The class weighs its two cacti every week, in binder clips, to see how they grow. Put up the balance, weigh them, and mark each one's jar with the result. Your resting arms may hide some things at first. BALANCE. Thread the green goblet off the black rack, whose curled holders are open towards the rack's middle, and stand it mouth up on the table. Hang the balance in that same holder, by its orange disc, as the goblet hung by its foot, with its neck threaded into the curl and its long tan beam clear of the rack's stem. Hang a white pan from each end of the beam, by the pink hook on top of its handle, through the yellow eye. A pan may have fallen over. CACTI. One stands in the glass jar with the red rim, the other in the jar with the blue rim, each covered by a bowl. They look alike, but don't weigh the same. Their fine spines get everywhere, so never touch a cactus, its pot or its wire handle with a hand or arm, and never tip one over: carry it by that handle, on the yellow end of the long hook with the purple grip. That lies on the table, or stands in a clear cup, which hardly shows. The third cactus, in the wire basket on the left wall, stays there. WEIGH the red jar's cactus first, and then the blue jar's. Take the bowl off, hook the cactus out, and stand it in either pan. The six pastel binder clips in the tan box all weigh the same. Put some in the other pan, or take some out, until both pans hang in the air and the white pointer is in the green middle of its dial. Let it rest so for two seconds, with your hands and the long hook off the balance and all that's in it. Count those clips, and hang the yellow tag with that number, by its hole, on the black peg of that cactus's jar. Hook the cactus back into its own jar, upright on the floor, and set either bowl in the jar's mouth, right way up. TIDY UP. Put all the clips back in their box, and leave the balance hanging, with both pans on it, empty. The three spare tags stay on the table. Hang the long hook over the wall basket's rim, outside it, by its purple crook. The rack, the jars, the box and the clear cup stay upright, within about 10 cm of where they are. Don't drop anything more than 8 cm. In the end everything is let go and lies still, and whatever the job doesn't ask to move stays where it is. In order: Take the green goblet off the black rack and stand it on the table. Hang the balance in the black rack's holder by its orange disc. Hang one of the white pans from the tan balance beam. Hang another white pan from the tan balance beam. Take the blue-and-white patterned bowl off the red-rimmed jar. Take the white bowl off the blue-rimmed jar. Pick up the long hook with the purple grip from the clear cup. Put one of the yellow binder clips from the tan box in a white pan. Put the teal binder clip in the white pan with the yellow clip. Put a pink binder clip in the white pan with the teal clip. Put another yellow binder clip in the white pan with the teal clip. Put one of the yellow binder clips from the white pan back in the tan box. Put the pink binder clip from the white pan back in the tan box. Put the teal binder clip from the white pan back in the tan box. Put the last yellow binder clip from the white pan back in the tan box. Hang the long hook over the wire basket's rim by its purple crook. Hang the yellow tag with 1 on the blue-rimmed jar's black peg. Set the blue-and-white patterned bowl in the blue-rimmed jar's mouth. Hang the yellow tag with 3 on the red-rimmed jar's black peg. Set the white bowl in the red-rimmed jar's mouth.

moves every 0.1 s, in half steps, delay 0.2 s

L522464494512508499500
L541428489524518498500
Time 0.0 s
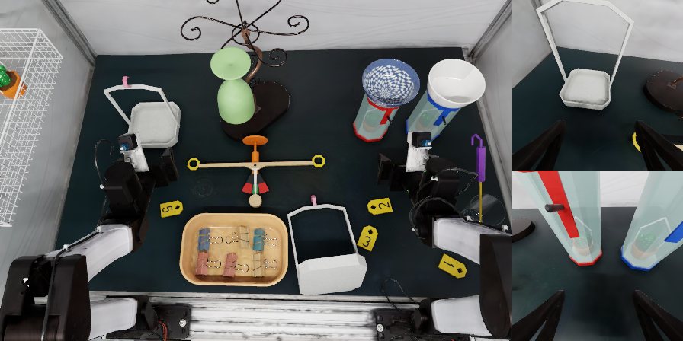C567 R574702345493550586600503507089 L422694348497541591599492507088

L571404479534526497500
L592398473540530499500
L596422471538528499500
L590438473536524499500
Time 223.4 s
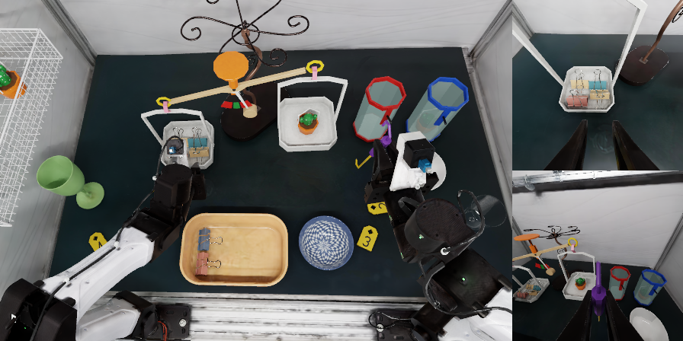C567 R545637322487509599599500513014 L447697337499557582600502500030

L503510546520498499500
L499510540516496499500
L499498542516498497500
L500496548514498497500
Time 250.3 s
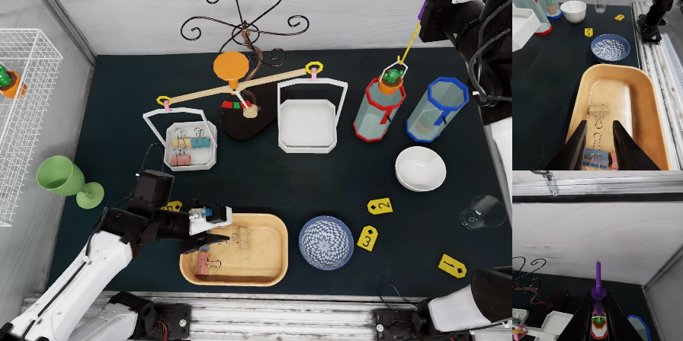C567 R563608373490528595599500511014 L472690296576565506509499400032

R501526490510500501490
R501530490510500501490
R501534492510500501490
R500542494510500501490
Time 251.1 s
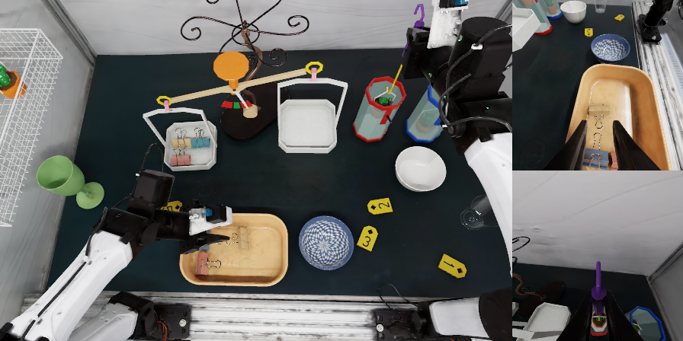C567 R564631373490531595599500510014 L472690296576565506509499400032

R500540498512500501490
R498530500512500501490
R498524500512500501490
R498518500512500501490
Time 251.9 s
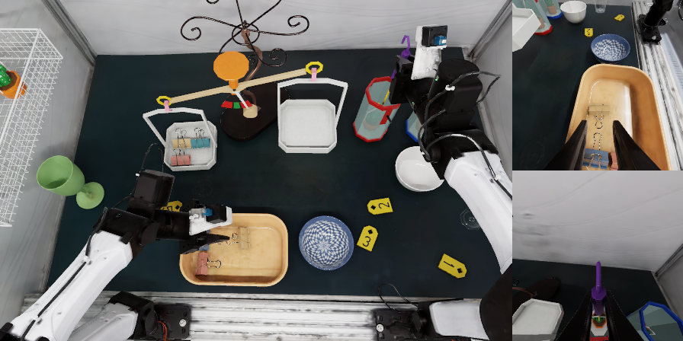C567 R564647373490526596599500510014 L472690296576565506509499400032

R498526498
R500524498
R500526498
R499528490494500500490
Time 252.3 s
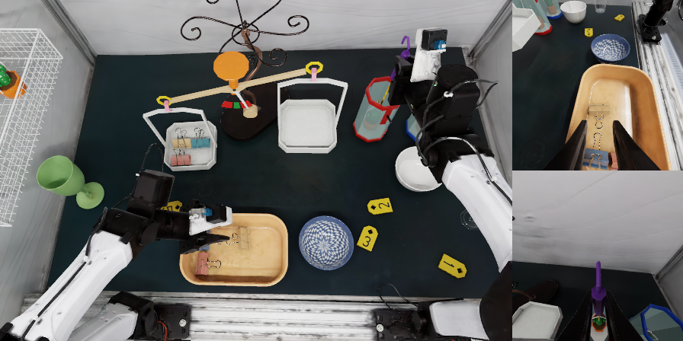C567 R564647374490523597599500511014 L472690296576565506509499400032

R501530482494500500490
R501524484494500500490
R501512480
R502500478
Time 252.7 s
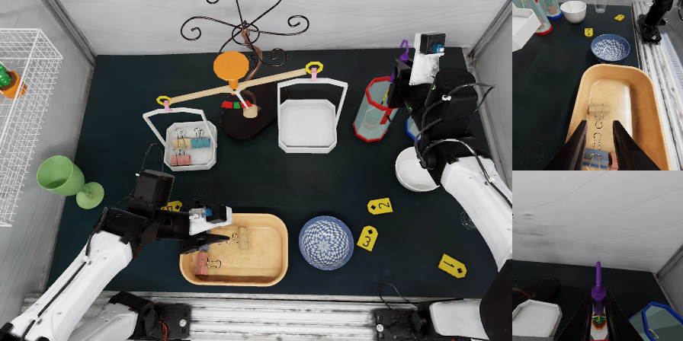C567 R564650373490525596599500511014 L472690296576565506509499400032

R502500476
R502500474
R502502474
R502504474
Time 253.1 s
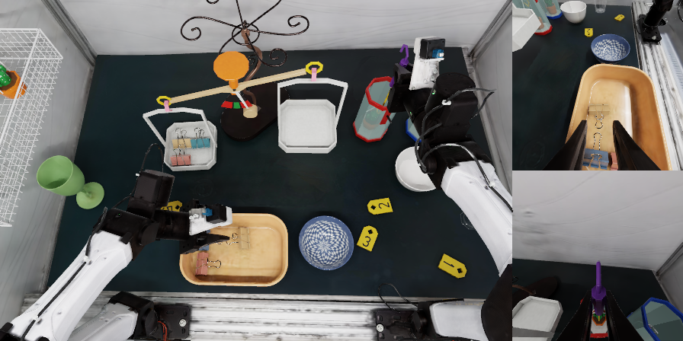C567 R564650371490525596599500511014 L472690296576565506509499400032

R503504480
R501504486
R501506488
R501506490
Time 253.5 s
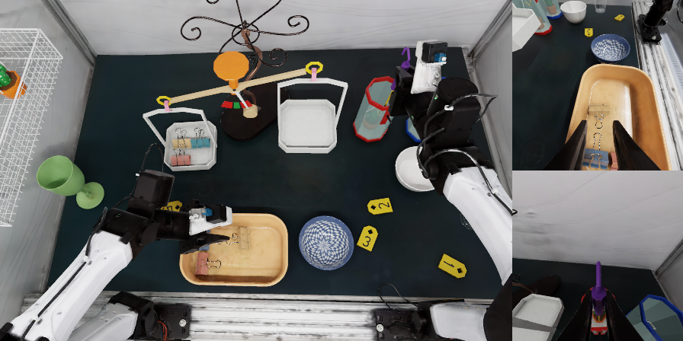C567 R564649369490524596599500511014 L472690296576565506509499400032

R501508490
R501506490
R501506490
R501506492
R502508496
R500512498
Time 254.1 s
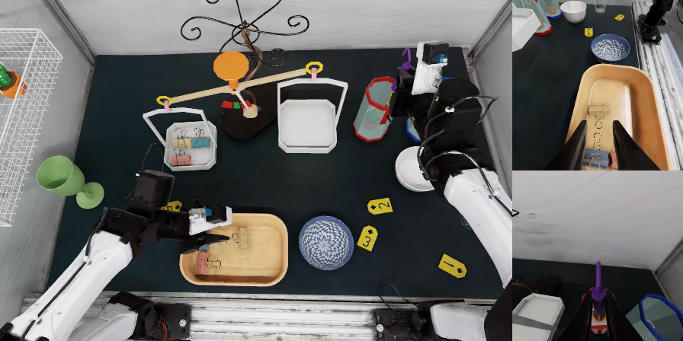C567 R564649368490524597599500511014 L472690296576565506509499400032

R500510500
R500506500
R500504500
hold
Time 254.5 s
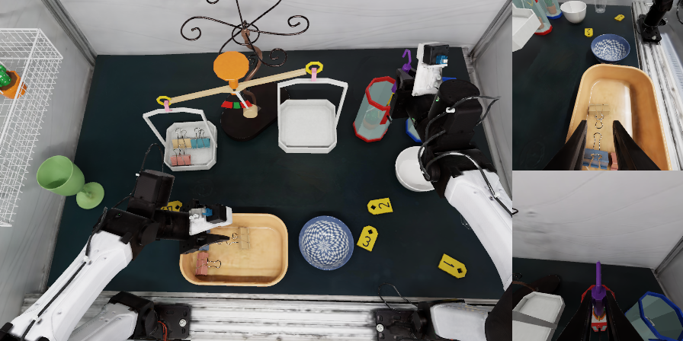C567 R564650368490525596599500511014 L472690296576565506509499400032

hold
hold
R500482500
R500464500
R500438500
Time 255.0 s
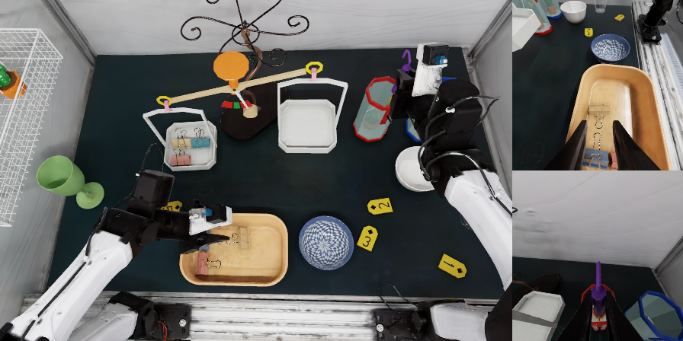C567 R564651367490527596599500511014 L472690296576565506509499400032

R498410504
R498388504506500500490
R498384502
R500386500
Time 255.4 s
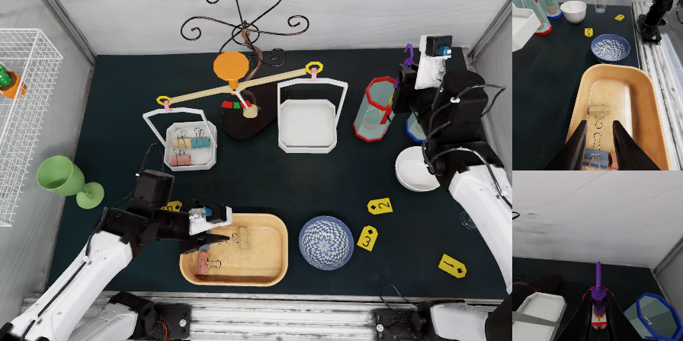C567 R564642368490526596599500511014 L472690296576565506509499400032

R500396500
R508408501496506498490
R514420505494514498490
R544466505492526499490
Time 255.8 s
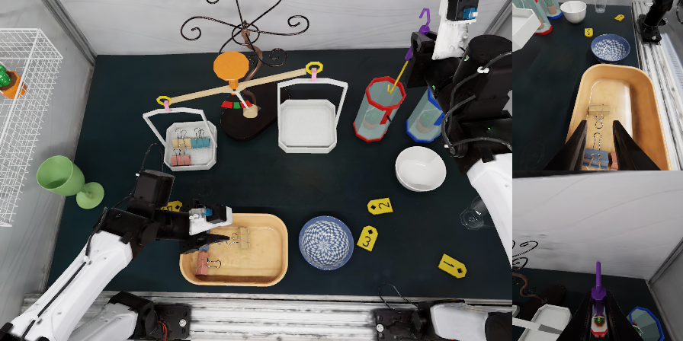C567 R564620368490521597599500511014 L472690296576565506509499400032

R574504500490536499490
R574528498490534499490
R584530498492536499490
R586528494496536500490
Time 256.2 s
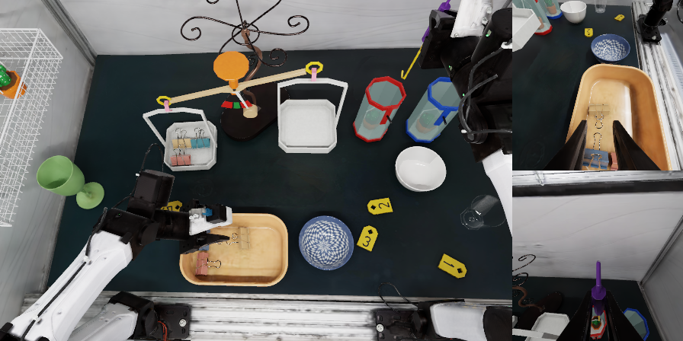C567 R573615368503523597600500497014 L472690296576565506509499400032

R586522492498536500490
R568508493502528500490
R556488494506524500490
R548480496508520499490
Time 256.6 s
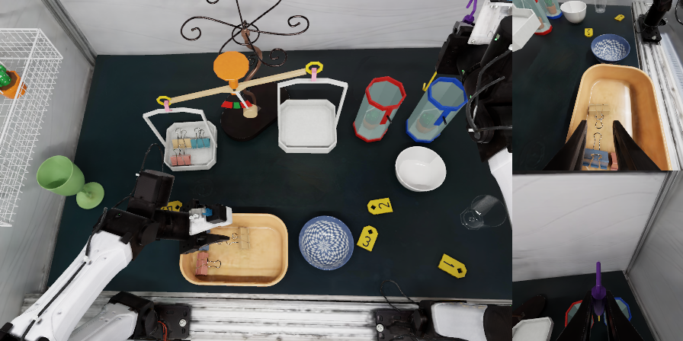C567 R584622368517528595599499483014 L472690296576565506509499400032

R548480498508520499490
R542480499506518500490
R536482501506516500490
R530482504506512500490
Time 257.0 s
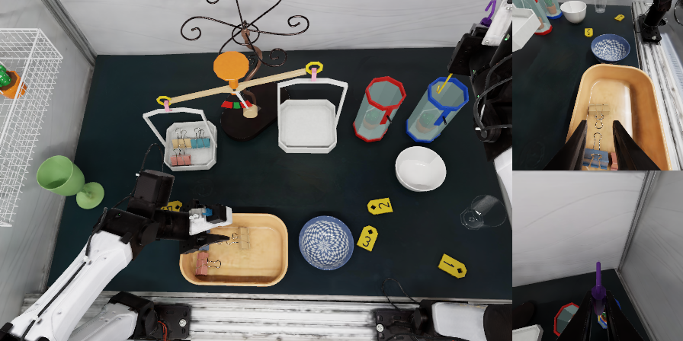C567 R591622367525528593597500474014 L472690296576565506509499400032

R528482504506512500490
R527482506506512500490
R525484508504512500490
R525484508504510500490
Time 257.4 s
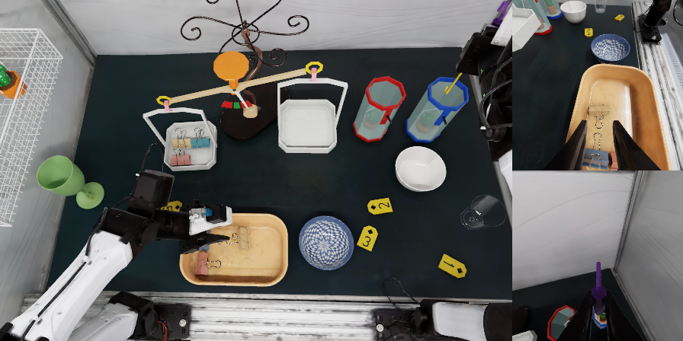C567 R594621367528528592596500471014 L472690296576565506509499400032

R519484509504508500490
R515488507504506498490
R509490507504506498490
R507490508
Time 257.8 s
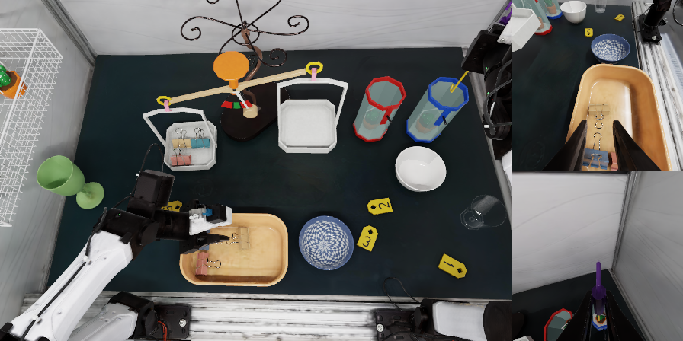C567 R596621367530527591595501468014 L472690296576565506509499400032

R507490508
R507490510
R505490510
R503488508
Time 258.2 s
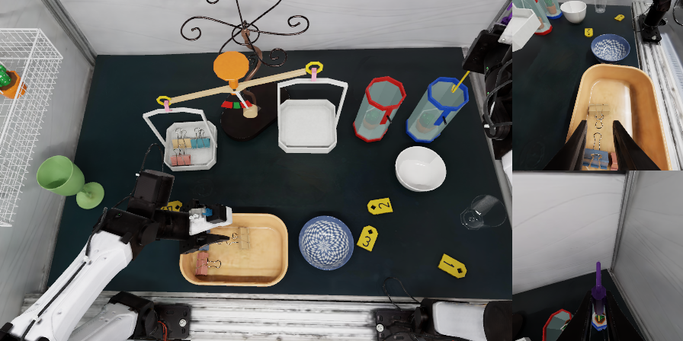C567 R596621367532527591594500467014 L472690296576565506509499400032

R500488504
R502488500
R500492500
hold
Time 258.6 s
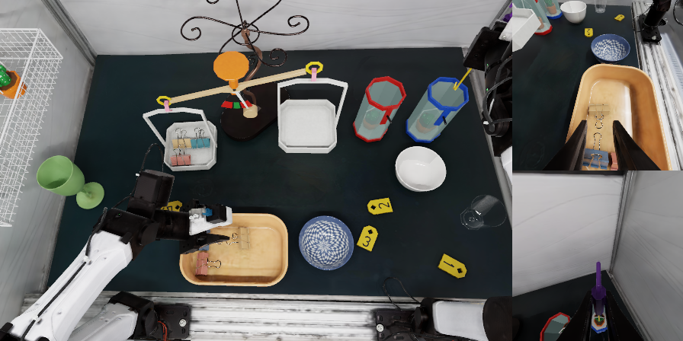C567 R597620368533526591594500465014 L472690296576565506509499400032

hold
hold
hold
R500520494498502500490
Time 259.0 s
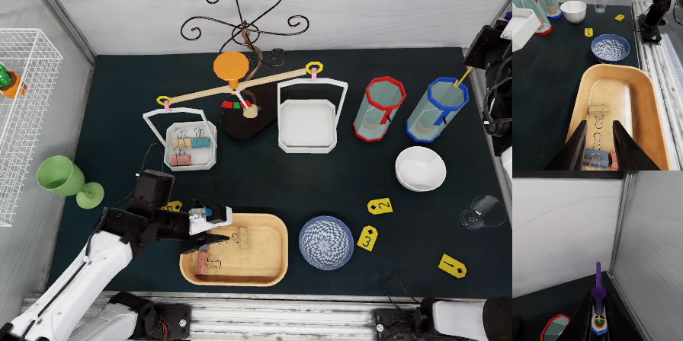C567 R597619368534525591594500465014 L472690296576565506509499400032

R501536490498506500490
R501562490496506502490
R499578488496504502490
R495574488
R493566488
R491554491508500501490
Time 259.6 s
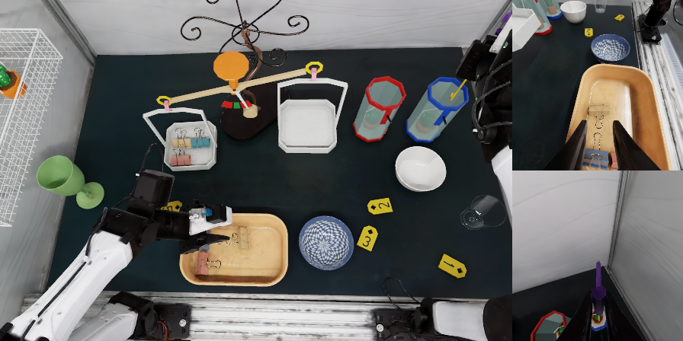C567 R598633367536530588593499463014 L472690296576565506509499400032

R491544493510500501490
R491528493510500499490
R491520493510500499490
R491514493508500499490
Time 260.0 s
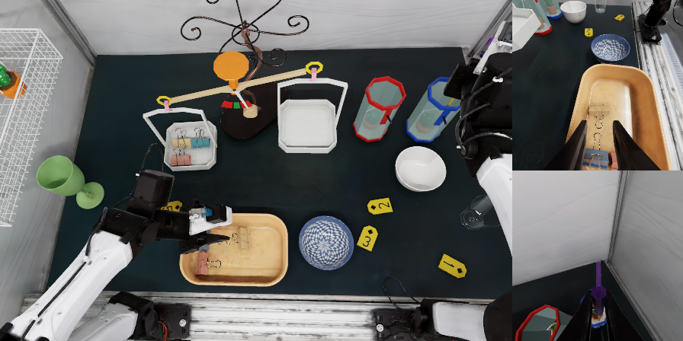C567 R598644367536530588593499462014 L472690296576565506509499400032

R493516490506498502490
R493516490
R493518490
R493518490
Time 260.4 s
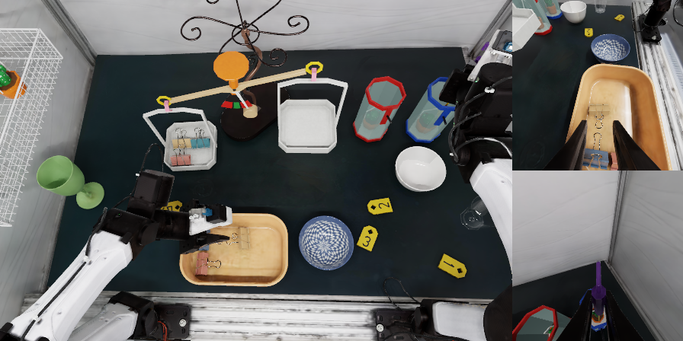C567 R598646367537528589592499462014 L472690296576565506509499400032

R493520492
R493522492
R493520492
R493518492
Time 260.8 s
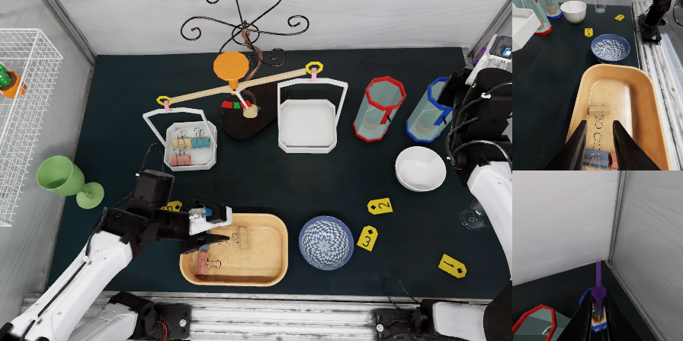C567 R598648367537526589592500462014 L472690296576565506509499400032

R493514492
R493514492
R493516492
R493516492
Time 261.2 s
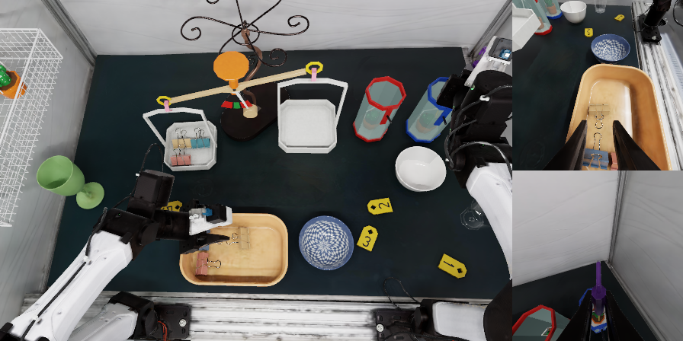C567 R598648367537526589592500462014 L472690296576565506509499400032

R493512492
R494502494
R494496496
R496494498
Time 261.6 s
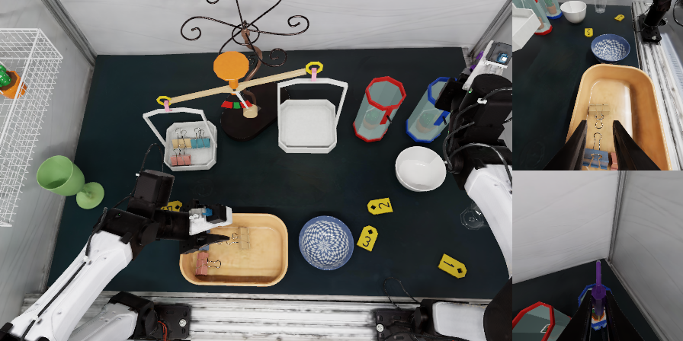C567 R598651366536528589593500462014 L472690296576565506509499400032

R496496498
hold
hold
hold
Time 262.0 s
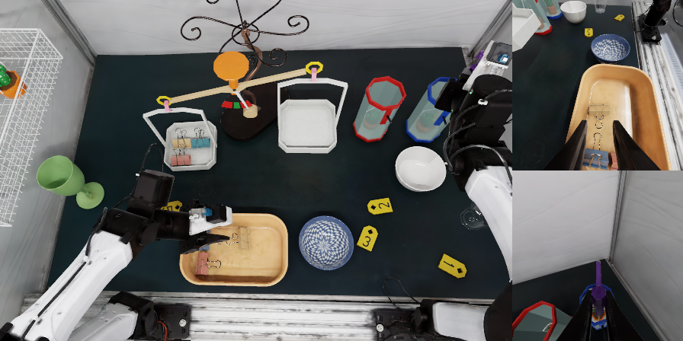C567 R597650366536527590593501463014 L472690296576565506509499400032

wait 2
R505502508
R507502516
R510500521
R512500529
R514496533
R515490535
R514490525
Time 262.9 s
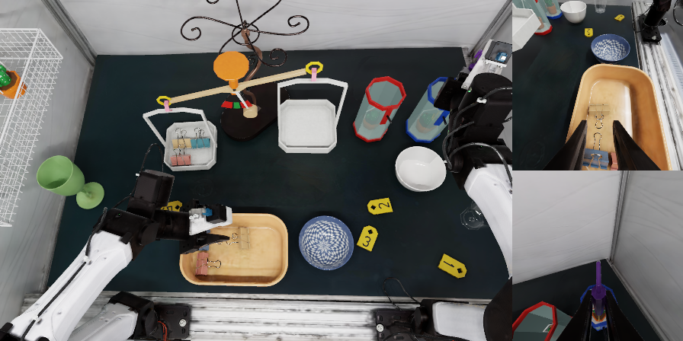C567 R597650368535527590593501464014 L472690296576565506509499400032

R515494519
R513490511
R511480509
R511470507
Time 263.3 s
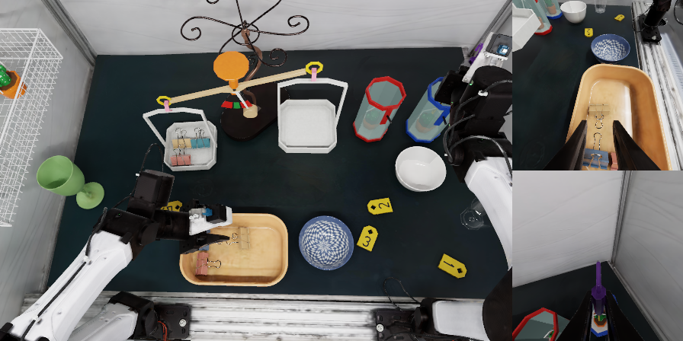C567 R597648370535526590593501464014 L472690296576565506509499400032

R510466505
R510478503
R510486501
R510492501
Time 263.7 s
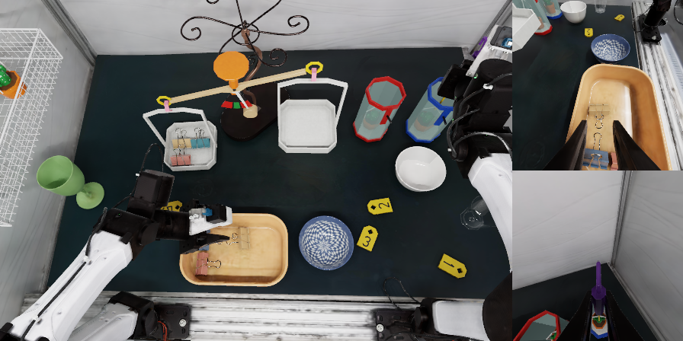C567 R597644370534526590593501464014 L472690296576565506509499400032

R510492501
R510488503
R510486503
R508486503
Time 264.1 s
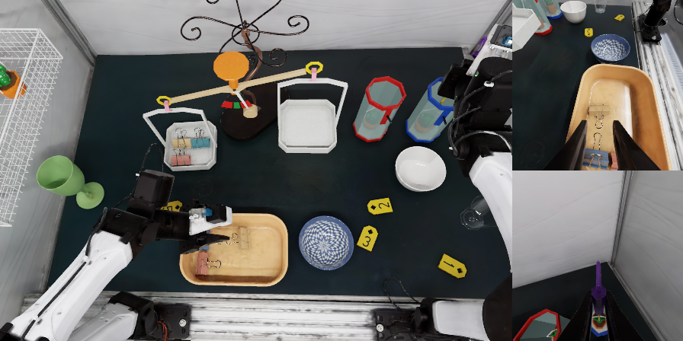C567 R597645370534528590593501464014 L472690296576565506509499400032

R506492504
hold
R502506502
R500506502
